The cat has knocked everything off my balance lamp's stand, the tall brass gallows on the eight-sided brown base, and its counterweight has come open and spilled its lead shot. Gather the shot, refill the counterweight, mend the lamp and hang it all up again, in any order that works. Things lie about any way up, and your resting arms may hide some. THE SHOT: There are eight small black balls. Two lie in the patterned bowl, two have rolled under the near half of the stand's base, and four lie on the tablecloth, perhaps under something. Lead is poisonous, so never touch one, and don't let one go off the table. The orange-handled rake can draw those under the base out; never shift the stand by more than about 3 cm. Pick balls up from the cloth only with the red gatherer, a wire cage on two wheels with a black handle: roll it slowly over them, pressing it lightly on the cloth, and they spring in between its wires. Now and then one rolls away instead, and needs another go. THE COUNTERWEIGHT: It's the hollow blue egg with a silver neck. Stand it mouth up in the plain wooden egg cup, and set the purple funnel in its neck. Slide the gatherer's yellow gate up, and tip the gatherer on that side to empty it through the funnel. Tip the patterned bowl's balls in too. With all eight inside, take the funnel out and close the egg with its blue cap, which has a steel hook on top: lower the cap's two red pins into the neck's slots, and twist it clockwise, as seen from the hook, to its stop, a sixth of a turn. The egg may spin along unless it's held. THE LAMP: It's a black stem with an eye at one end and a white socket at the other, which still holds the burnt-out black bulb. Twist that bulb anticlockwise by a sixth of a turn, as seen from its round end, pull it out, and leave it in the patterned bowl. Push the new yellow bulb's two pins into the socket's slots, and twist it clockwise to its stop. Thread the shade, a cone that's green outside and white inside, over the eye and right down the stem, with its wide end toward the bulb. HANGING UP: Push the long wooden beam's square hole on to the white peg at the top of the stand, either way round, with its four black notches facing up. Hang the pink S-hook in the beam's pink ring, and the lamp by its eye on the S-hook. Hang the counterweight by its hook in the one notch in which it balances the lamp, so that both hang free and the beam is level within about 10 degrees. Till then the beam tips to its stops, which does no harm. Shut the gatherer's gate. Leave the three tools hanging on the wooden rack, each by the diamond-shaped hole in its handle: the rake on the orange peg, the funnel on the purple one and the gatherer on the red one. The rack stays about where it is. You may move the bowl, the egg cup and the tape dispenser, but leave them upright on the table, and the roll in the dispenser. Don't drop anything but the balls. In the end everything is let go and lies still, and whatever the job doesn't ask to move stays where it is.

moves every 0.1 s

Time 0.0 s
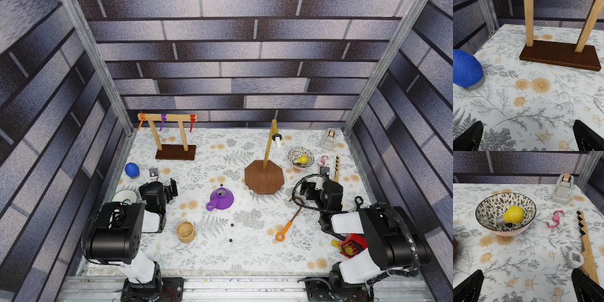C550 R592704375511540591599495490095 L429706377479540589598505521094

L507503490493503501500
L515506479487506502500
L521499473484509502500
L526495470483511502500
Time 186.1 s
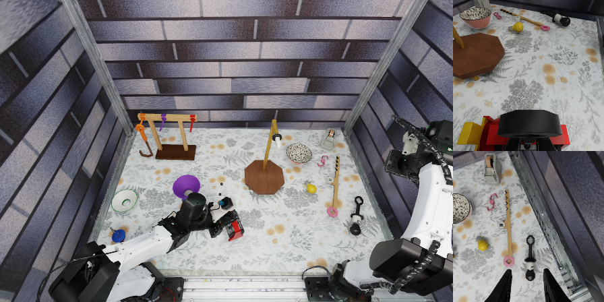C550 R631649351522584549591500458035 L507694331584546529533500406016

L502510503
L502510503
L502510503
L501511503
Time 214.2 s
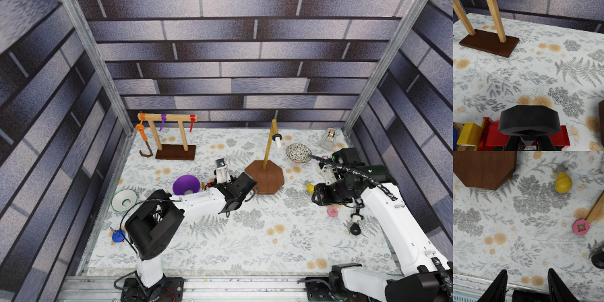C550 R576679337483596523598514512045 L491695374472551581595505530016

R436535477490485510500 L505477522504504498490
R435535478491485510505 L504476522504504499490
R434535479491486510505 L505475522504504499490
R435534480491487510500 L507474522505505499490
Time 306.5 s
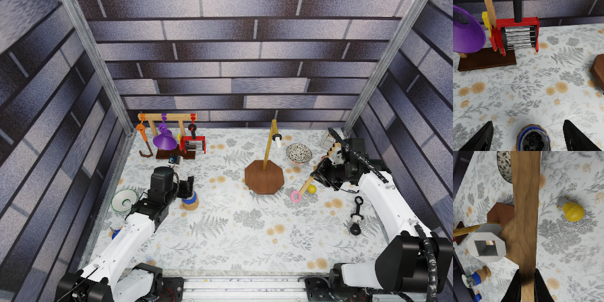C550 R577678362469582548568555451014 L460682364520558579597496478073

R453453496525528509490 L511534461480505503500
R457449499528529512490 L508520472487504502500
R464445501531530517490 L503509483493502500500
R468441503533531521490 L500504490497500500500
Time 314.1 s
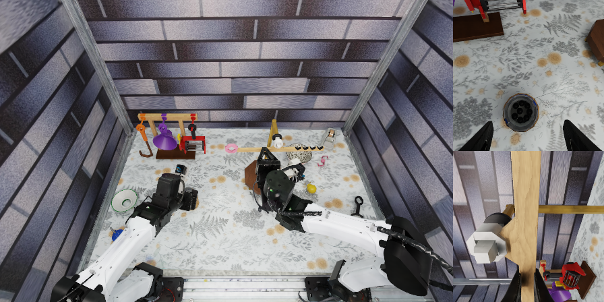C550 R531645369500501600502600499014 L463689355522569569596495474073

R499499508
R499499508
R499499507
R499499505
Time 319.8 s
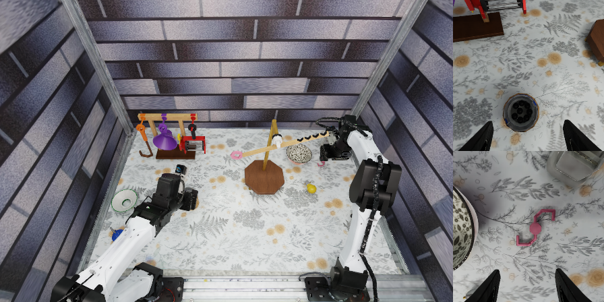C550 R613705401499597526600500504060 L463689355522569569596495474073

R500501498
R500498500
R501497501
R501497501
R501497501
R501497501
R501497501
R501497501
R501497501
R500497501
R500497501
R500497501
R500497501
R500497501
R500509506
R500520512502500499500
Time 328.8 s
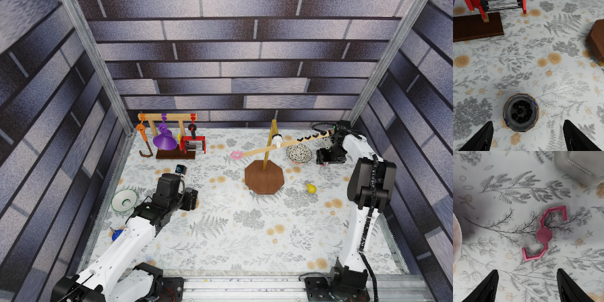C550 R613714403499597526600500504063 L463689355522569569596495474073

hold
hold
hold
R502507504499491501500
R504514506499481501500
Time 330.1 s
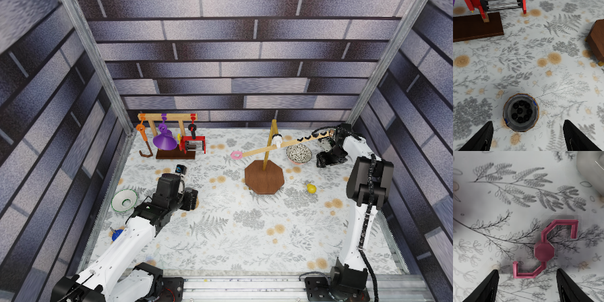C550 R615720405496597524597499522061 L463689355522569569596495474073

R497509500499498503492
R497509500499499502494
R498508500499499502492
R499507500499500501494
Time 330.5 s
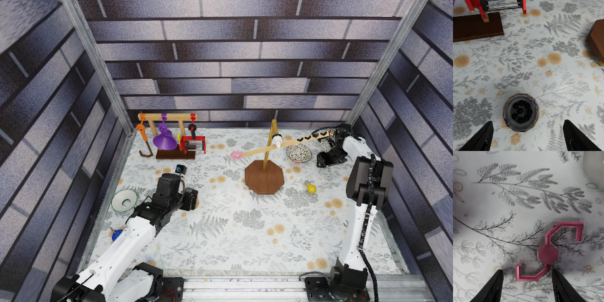C550 R614721405494597524597500523052 L463689355522569569596495474073

R500507500499500501492
R501507500499500500494
R502501501500500499460
R503496501500501498460
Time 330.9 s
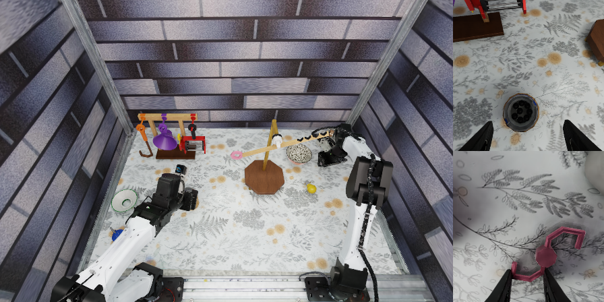C550 R614721406492596525597501524035 L463689355522569569596495474073

R504496500500501498466
R504497500500501498466
R504497499500501498466
R504497499
R504497499
R504497499
R503497499
R503497499
R503497499
R503479500
R503461501502501498490
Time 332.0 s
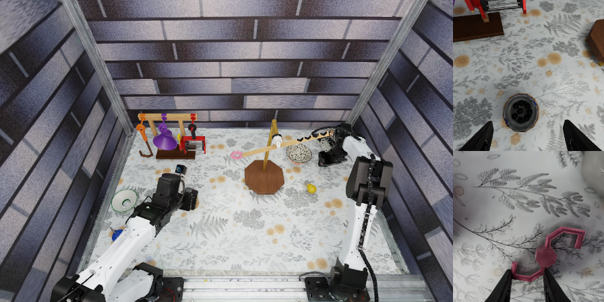C550 R615720406495597524597500524035 L463689355522569569596495474073

R500450498506497501490
R495446494509494505490
R489440486517489507490
R483432483525485508490
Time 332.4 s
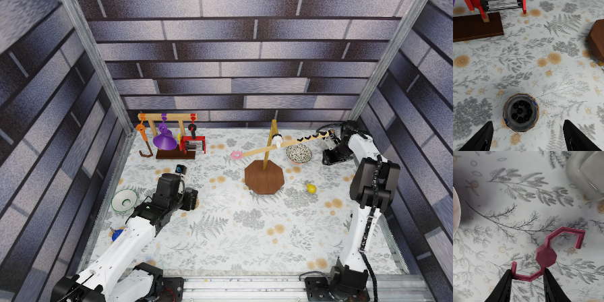C550 R615712401492596527596500527035 L463689355522569569596495474073

R471433481531481508490
R462433488536478506490
R449441490538474504490
R441447490538472503490
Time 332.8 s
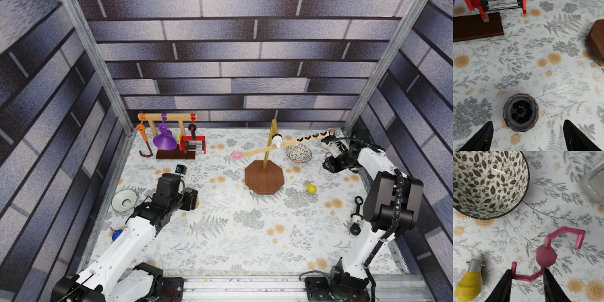C550 R607700390482587546591497542035 L463689355522569569596495474073

R430452489539470501490
R420453488541468500490
R414454488541467500490
R414454488541468501490
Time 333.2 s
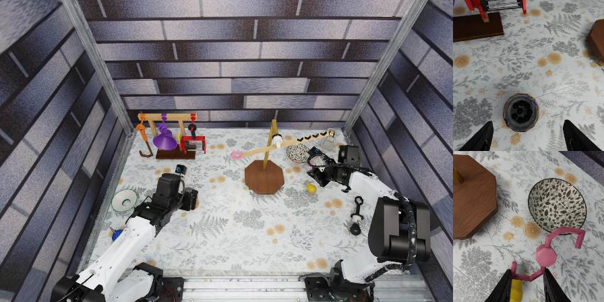C550 R585696381468572561576481563035 L463689355522569569596495474073

R415452488541468503490
R415452485540468504490
R416449482539468506490
R416446480539469508490
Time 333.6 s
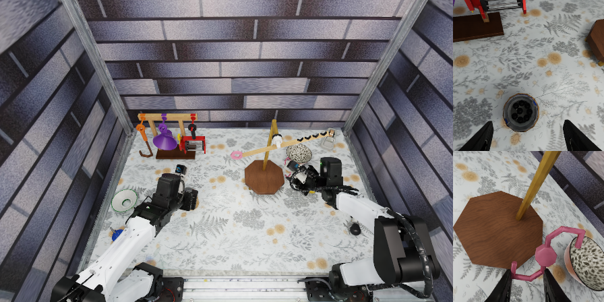C550 R560693374447554566555463575035 L463689355522569569596495474073

R417445477537468510490
R417446473536468511490
R420442470535467513490
R422442467535466515490
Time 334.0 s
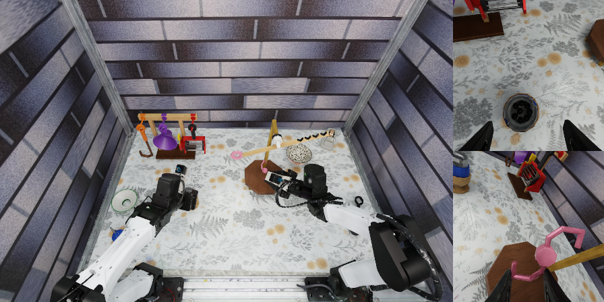C550 R535684367425532558535445576035 L463689355522569569596495474073

R427443468534465515490
R432443468534465515490
R441445471534465515490
R447443475535465515490
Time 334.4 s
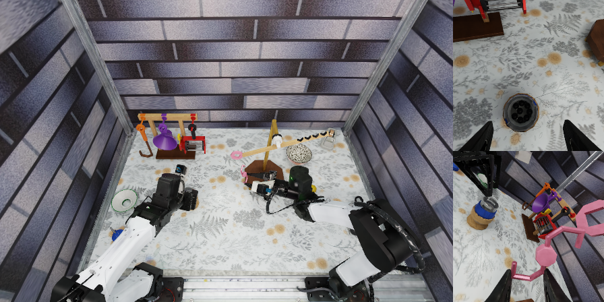C550 R515677361408513537519431570035 L463689355522569569596495474073

R461453484536466514490
R471464489535466511490
R484478498531471508490
R494486505526475506490
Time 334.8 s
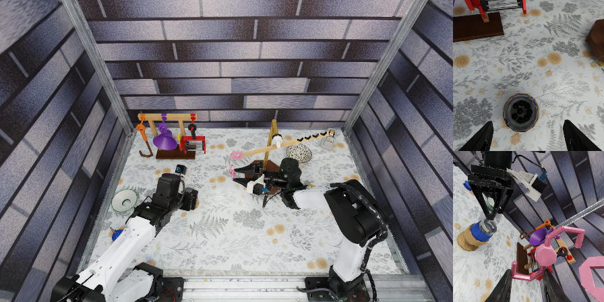C550 R506673363401499512507417555035 L463689355522569569596495474073

R502488509519484505490
R504489509513489503490
R502487499509492503490
R500485495507493502490
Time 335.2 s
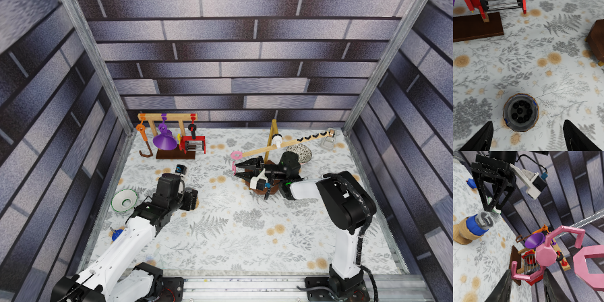C550 R507674368400496504505413548035 L463689355522569569596495474073

R499487493506495502490
R499488494505496502490
R499488495505496502490
R499488495505496502490
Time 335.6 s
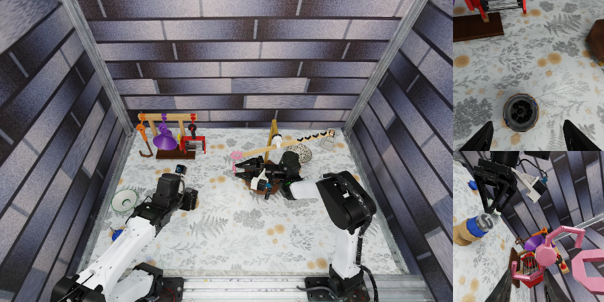C550 R507673367400496502505412547035 L463689355522569569596495474073

R499489496504497501490
R500492497502498501490
R500495498
R500495499
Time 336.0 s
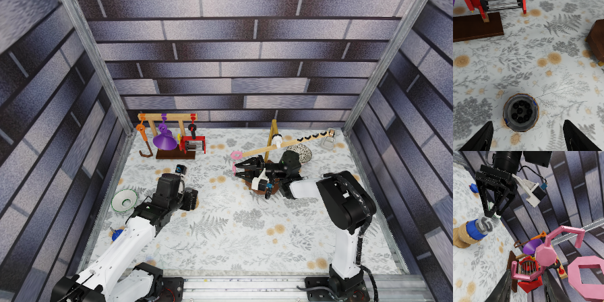C550 R507672366400495499504411545035 L463689355522569569596495474073

R500496500
R500496500
R500497500
R500497500
R500497500
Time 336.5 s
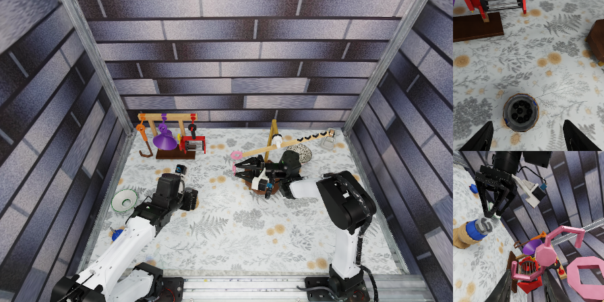C550 R507671366400495499504411545035 L463689355522569569596495474073

R500498500
R500497500
R500497500
R500498500
R500498500
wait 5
R502501504
R503501508501501501490
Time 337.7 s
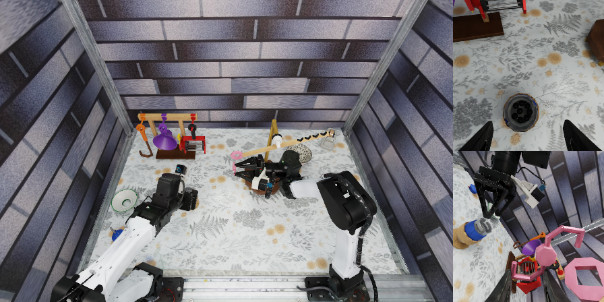C550 R507670366400494499505410544035 L463689355522569569596495474073

R503502508
R504505509
R504510510498501500490
R503512510497501499490
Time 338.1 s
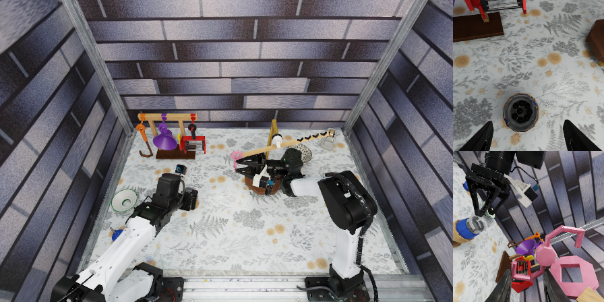C550 R508667368400492500507409541035 L463689355522569569596495474073

R503515510497501499490
R502518510496501498490
R502520509495501498490
R502520509495500498490
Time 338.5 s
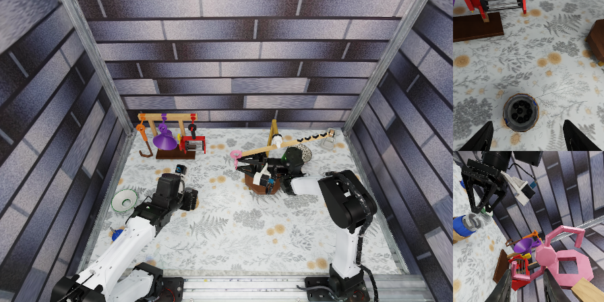C550 R508667370400492501508409540035 L463689355522569569596495474073

R502519507495500498490
R501519506495500498490
R501518504496500498490
R501518504496500498490
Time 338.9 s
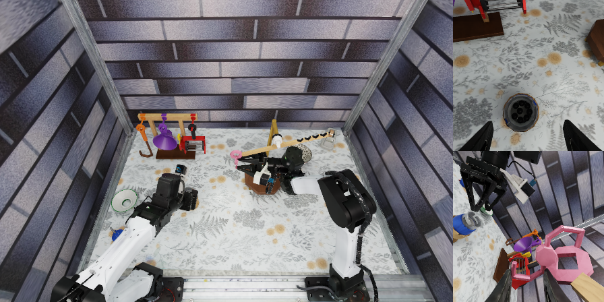C550 R508667370400492502508409541035 L463689355522569569596495474073

R500518504496500498490
R500516503496500499490
R500510502
R501504500
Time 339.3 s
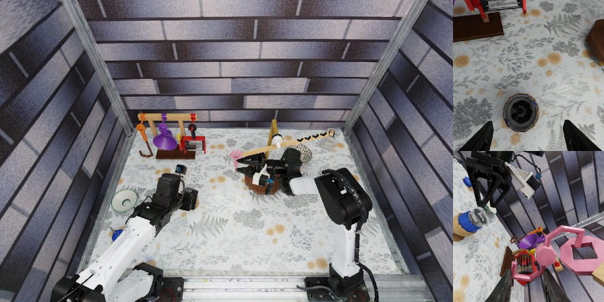C550 R508672371400493502507411544035 L463689355522569569596495474073

hold
hold
hold
hold
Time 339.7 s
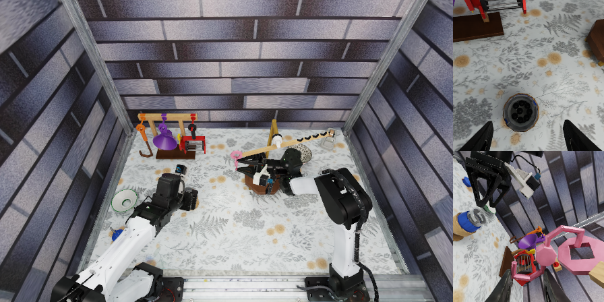C550 R509671372400493502507410544035 L463689355522569569596495474073

hold
hold
R500501502
R500501505498500501490
R501501507496500502490
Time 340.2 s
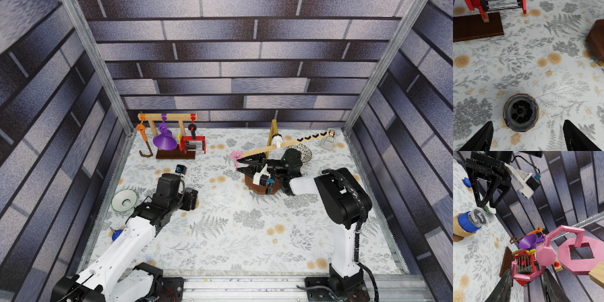C550 R509672372400492502508411545035 L463689355522569569596495474073

R501500510494501503490
R500498507491501504490
R499496504488500505490
R499498503490500505490
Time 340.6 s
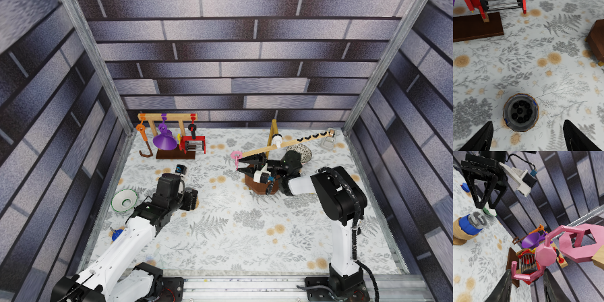C550 R509673373401490502509416554035 L463689355522569569596495474073

R500502504493501504490
R500505504496502503490
R500506505497502502490
R500505505498502501490
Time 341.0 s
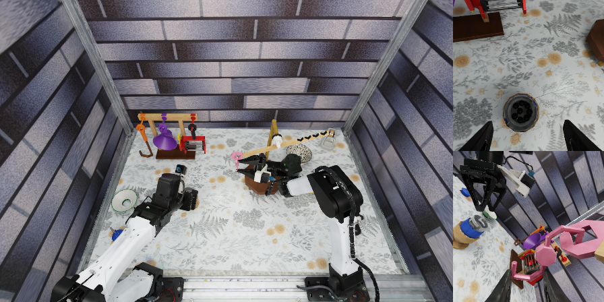C550 R509674373401488502511418557035 L463689355522569569596495474073

R500505505498502501490
R500505505498502500490
R499504505498502500490
R499504505497502500490
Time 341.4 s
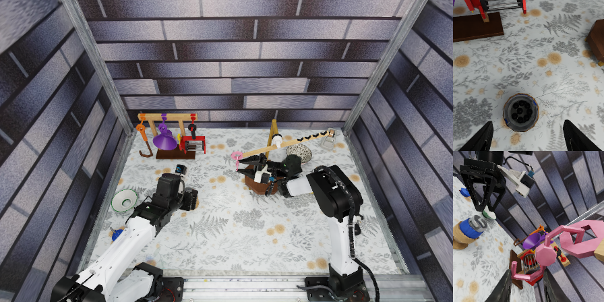C550 R509674373401487502512418556035 L463689355522569569596495474073

R499504505497502500490
R499504505497502500490
R499504504497502499490
R499504503
